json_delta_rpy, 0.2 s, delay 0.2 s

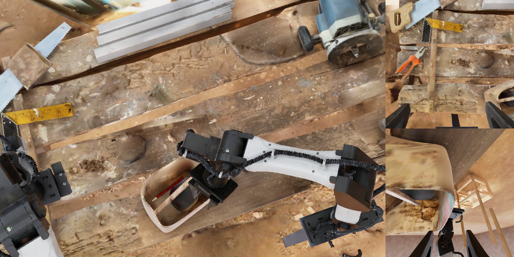R 153 30 131, -30 38 -87, -86 -51 7, 40. L 280 358 312, 49 0 -87, 1 -100 1, 94. Camera -12 115 1299, 28 -10 -95, -33 -94 0

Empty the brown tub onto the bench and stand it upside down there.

{"right": {"position": {"x": -2.5, "y": -7.6, "z": -11.7}, "rotation": {"roll": 0.8, "pitch": 1.5, "yaw": -0.6}}}
